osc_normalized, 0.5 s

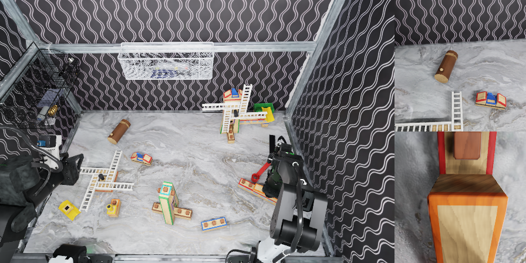R 260 -388 56, 0 -1 -100, -87 50 -1, 31. L 251 280 338, 90 -9 -43, -9 -100 1, 45. Camera -101 -108 914, 62 1 -79, 1 -100 -1

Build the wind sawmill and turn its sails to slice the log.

[0.008, -0.002, 0.029, -0.002, -0.007, 0.000, 0.04, 0.000, 0.000, 0.000, 0.000, 0.000, 0.000, 0.03]
